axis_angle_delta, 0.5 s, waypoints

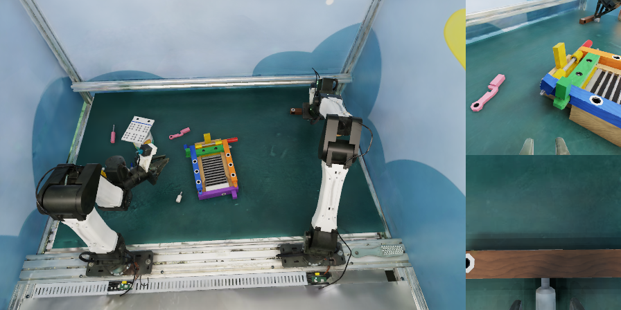R 575 -408 33, 52 -3 -85, -6 -100 0, 34. L 338 181 94, 68 -69 -24, -71 -71 0, 16. Camera -196 -40 946, 54 -3 -84, -5 -100 0

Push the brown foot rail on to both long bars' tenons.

right position: 0.0 0.3 -1.6; rotation: 0.15 0.99 -0.02 1.3; gripper: 3.4
left position: 0.0 0.0 0.0; rotation: 0.35 -0.78 -0.51 0.1; gripper: 1.5
